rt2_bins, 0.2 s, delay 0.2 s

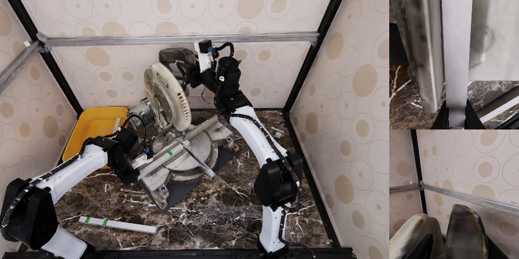R 527 -43 460, 73 67 11, 68 -73 -1, 57. L 273 177 111, 8 -10 -99, -76 -65 0, 20. Camera -129 -65 882, 64 0 -77, -1 -100 -1

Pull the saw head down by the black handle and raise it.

0 124 125 127 128 128 128 102 128 128 128 128 128 128 255
